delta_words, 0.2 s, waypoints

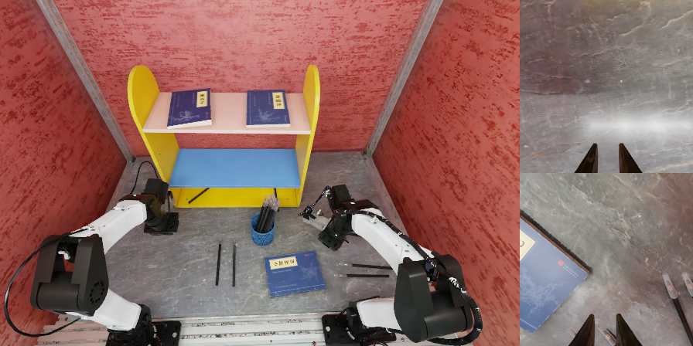R 218 767 377, -12 98 17, 61 -6 79, 19. L -320 780 424, -1 97 23, 100 0 3, 19. Camera 855, 0 75 66, 100 0 0

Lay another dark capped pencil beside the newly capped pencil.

R right 16 up 4 away 11 ccw 9 tipleft 2 open 1 L right 0 open 1
